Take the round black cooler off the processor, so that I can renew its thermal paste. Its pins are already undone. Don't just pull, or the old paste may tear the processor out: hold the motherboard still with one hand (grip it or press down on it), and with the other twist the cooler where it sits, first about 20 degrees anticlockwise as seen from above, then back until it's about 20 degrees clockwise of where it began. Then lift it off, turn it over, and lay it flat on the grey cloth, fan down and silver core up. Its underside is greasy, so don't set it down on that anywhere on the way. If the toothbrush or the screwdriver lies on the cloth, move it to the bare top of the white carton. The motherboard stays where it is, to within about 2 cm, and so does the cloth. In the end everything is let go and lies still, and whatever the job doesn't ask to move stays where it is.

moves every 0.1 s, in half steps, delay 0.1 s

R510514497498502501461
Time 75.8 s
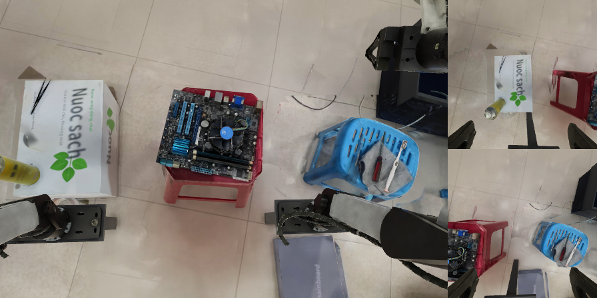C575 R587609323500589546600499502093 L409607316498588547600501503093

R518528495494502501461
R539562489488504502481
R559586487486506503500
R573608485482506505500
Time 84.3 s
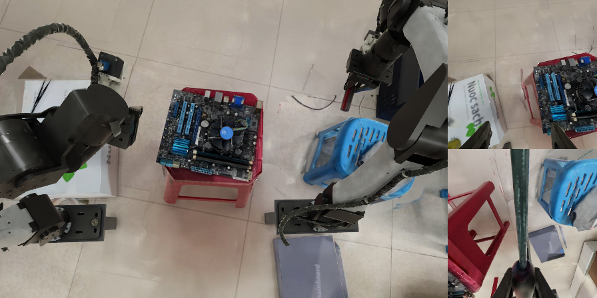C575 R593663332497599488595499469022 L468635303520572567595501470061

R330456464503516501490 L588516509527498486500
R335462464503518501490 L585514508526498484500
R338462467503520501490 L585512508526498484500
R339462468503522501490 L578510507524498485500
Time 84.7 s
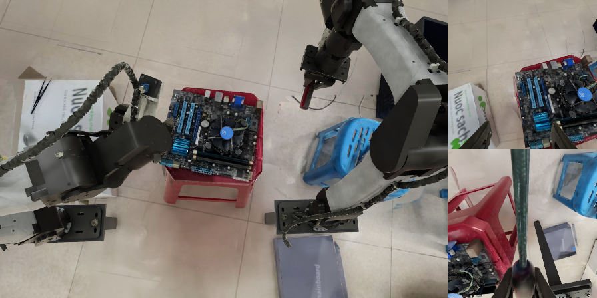C575 R564659330499600490595499470022 L482641301525566571594502465061

R341456472505522502490 L573508505522500486500
R344456477507520501490 L564506505519500485500
R348466477504520498490 L559504505518500486500
R366478477498520496490 L550502506517498489500
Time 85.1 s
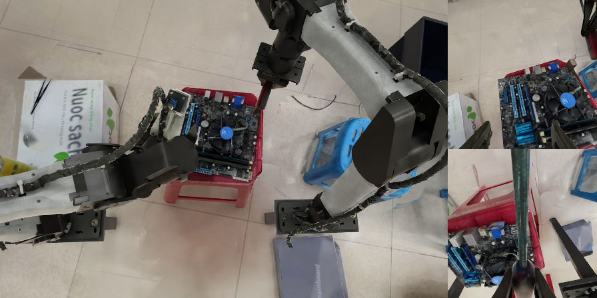C575 R537655327497600496595501469022 L493645300530560575592502462061

R384480477498520496490 L546502506515498490500
R412478478498518496490 L536500504513498491500
R433476479498516496490 L530498505512498492500
R457478482497512495490 L521496505510498493500
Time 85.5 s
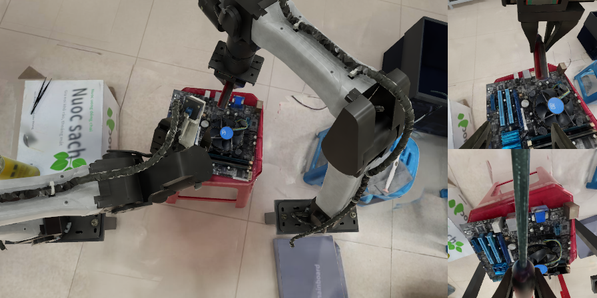C575 R516654326497600497594502465022 L500648299532555577592502460061

R475482482497510495490 L514496506509498495500
R492486484497508495490 L507496505507498496500
R501486484497506495490 L505498504506498499500
R504486487497504495490 L502498504506498499500
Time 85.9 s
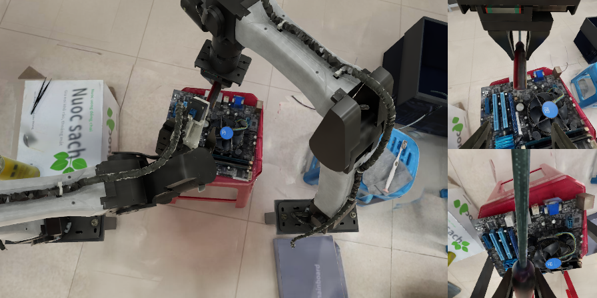C575 R511653325497600497593502462022 L502647299534553578592500460061

R502486487 L500500504505498502500
R502488487 L500500504505498502500
R502488487 L499502503505498502500
R502488490
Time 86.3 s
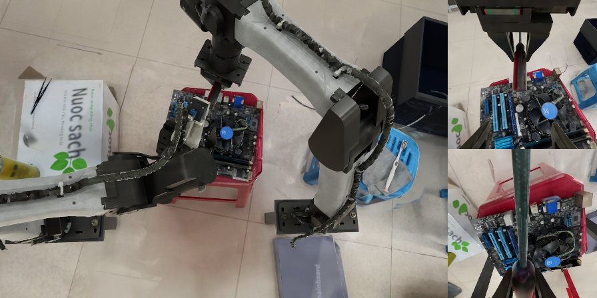C575 R511653325498600496592501461022 L502647300534552578592500460061

R503492494
R504494498
R504498500
hold
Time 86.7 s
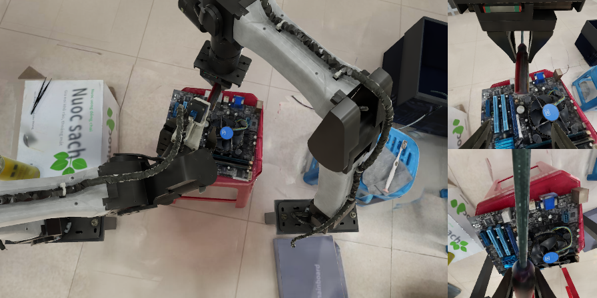C575 R511652323499600495592499461022 L502647300533551579592501461061

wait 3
L503504505
L506506511
L511512526502500499500
L518516538
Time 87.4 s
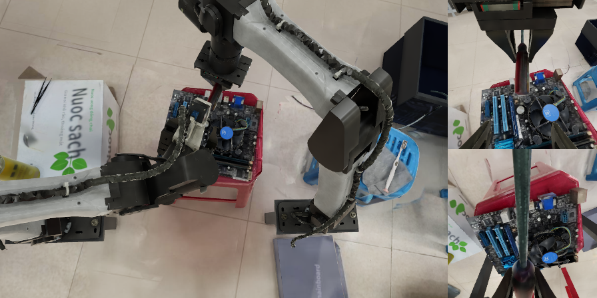C575 R512652323499600495592499461022 L503648300533551580592502461061

L521518550504500495500
L525518552503502494500
L528514546504504491500
L528508542504504491500
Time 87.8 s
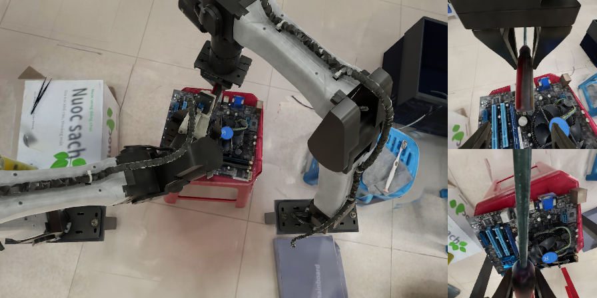C575 R512652323499600495592499461022 L505653307531550581593504462061

L526502534503504492500
L524500528503504492500
L519494524503504492500
L519490519502504490500
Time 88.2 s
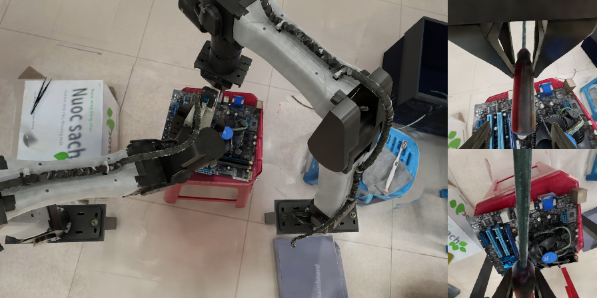C575 R512652323499600495592499461022 L507656312531548582592504462061

L516486514501504493460
L512488510499504494460
L511490508499502494460
L509490509499502494478
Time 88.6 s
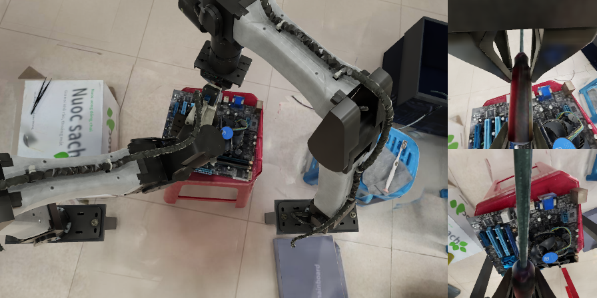C575 R512652323499600496592499461022 L507656313533547582592504461023

L509490509499502494479
L511490508499502494479
L510490506499502494490
L509490504499500494490
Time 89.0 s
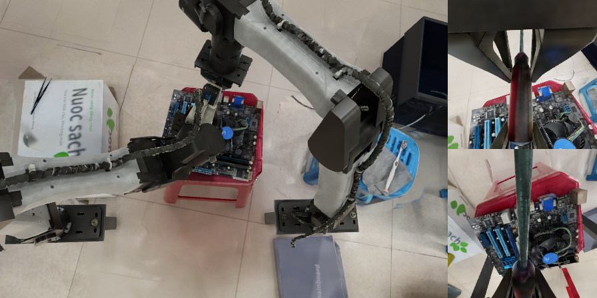C575 R512652324499600496592499460022 L508656313533547582592504461022

R498500496 L508490503499500494490
R495500496 L508490503
R495500496 L505490502
R495500496 L505488502
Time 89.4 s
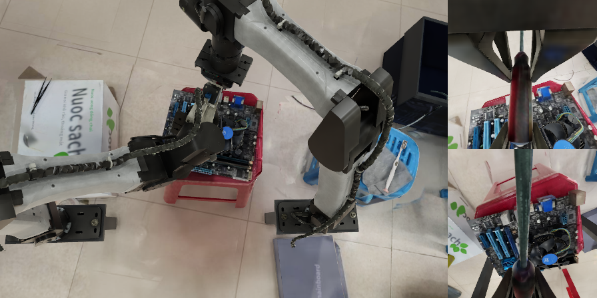C575 R512652324500600496592499460022 L508656313533548581592503460022

R495500496 L505488502
R495500496 L504490503
R496500497 L504490503
R496500497 L504490503
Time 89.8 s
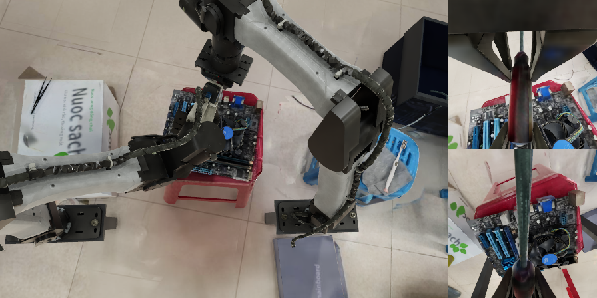C575 R512652324500600497592498460022 L508656313534548581592503460022

R496500497 L504490503
R496500497 L504490503
R496500497 L504490503
R496500497 L504490503
R496500497 L504490500
R496500497 L504490500
R496500497 L503492501
R496500497 L503492501
R496500497 L503492501
R496500497 L504492500
R496500497 L503492501
L503492501
R498500496 L503492501
L503492501
L503492501
R498500496499500503533 L503492501
R498500496499500503533 L503494501
R499502498500502500527 L502496499
R516502510503508496500 L483524493499500516490
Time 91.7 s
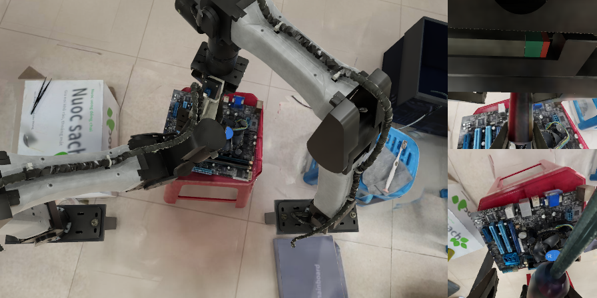C575 R509651322497600495593501464054 L511651315538543582592494461022

R523502515503510494500 L479538490498500522490
R521502514503508494500 L479538490498500522490
R517500511503508496500 L480536492498500522490
R517490516506508495500 L478536493497500520490
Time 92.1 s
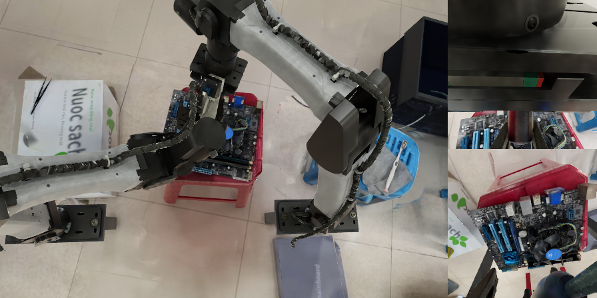C575 R509652322497600495593501464054 L511650315538543582592494461022

R518482518510506493500 L479534495498498517490
R522458525517504489500 L482528496498498513490
R526434532525502487500 L488518499497498508490
R544432533525500487500 L480512506497498504490
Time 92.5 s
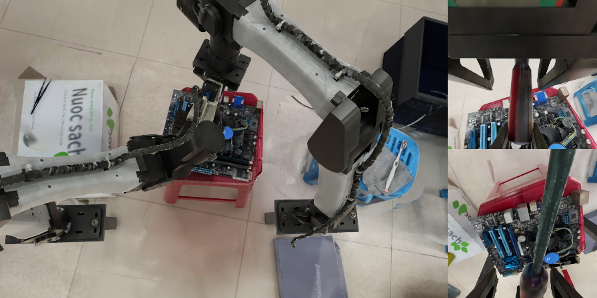C575 R511650325499600499592500461054 L509653314535546582592500461022

R570444527520500487500 L468512512496496502490
R612474516511500490500 L423522526496488500490
R639500507503498492500 L391520538494484497490
R652524502496496497500 L368516546494482492490
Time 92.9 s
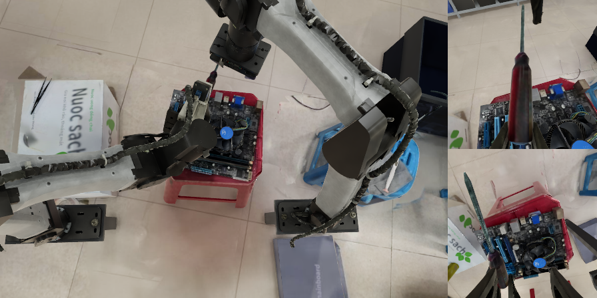C575 R523642328502600507590501457054 L499659316527550582594505466022

R648532507496492502500 L370508549495482487490
R640536509496488505500 L374510547495484487490
R633536510497486506500 L378514547495486487490
R632536511496484509500 L379516549495488487490
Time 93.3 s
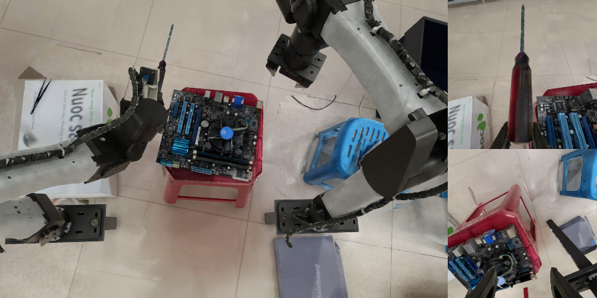C575 R552648327504600502588497452054 L472665324512555583598504482022

R633536508496482509500 L382516550496490488490
R634536507496482509500 L384514551498490488490
R636536506496480509500 L387512552501492488490
R636538506494480510500 L387512556501494488490
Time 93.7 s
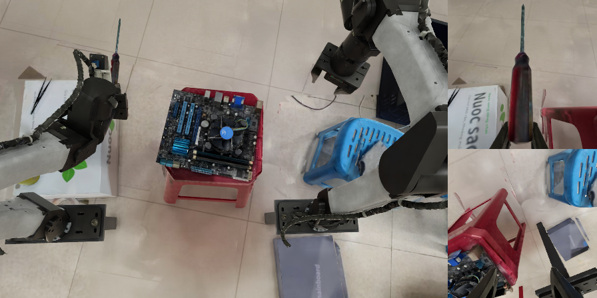C575 R577653328501600498586498449054 L446672331499560580600503499022

R638542505491480509500 L385520557500496491490
R633560496489480510500 L397538549501498493490
R630566494489480510500 L408548548503500494490
R624570483491480509500 L428566540508502494490
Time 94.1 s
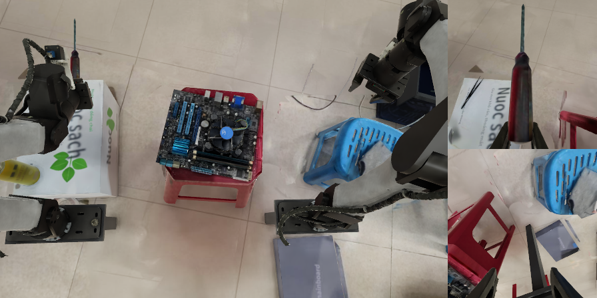C575 R602660325498600493586498449054 L421681335488566574599503513022

R621578473491480509500 L436580533512502494490
R619586465491482509500 L444592527518502495490
R620592458491484509500 L444598522521500496490
R622596453490484507500 L440596524524498499490
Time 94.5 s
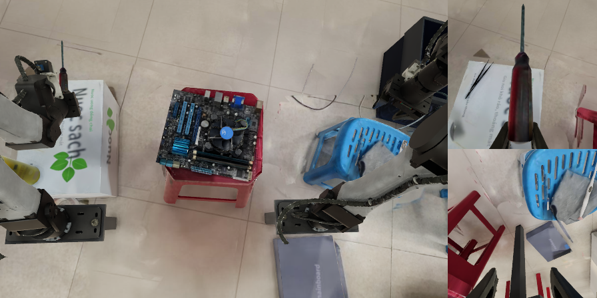C575 R623671318493599489586500449054 L408703333485573566598502520022

R624596452492484506500 L437588535527498500490
R627594454491484505500 L442572548530500502490
R630592455491484505500 L449566549531502504490
R622596457491486505500 L472554542526506502490
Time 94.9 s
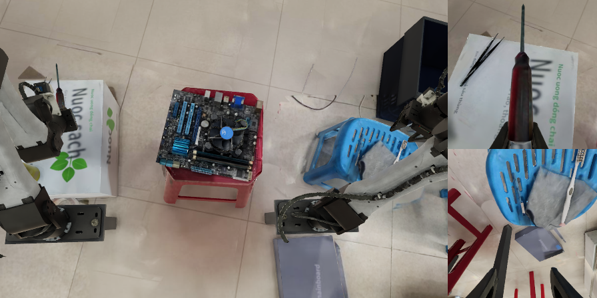C575 R643685308489598484586501448054 L397725330481574564596502527022

R609602455492486506500 L488550533522508502490
R585604460492486506500 L500538530518508500490
R567604468492486506500 L505532527518508500490
R545594479496486505500 L506526520515508499490
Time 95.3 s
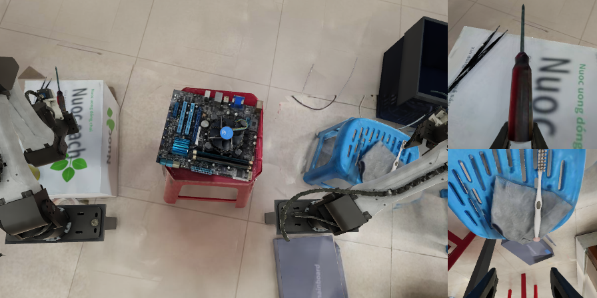C575 R661699300489597480586500449054 L393737333479571567596503527022

R532586488498488505500 L507520517512506498490
R520568494498490505500 L506510515512506496490
R514554497498492505500 L506504515512506496490
R504538498498492505500 L507498514512506496490
